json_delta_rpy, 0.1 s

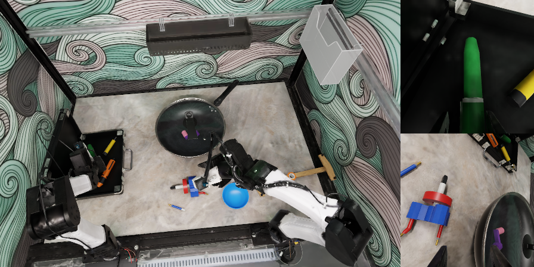R 213 -50 161, 30 70 -65, 75 24 61, 42. L 351 417 32, 66 29 -69, 40 -92 0, 37. Camera -116 -31 968, 52 -2 -86, -9 -100 -3

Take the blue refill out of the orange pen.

{"right": {"grip": 0.46}, "left": {"position": {"x": -7.1, "y": -3.4, "z": 11.7}, "rotation": {"roll": 0.5, "pitch": 1.0, "yaw": -1.2}}}
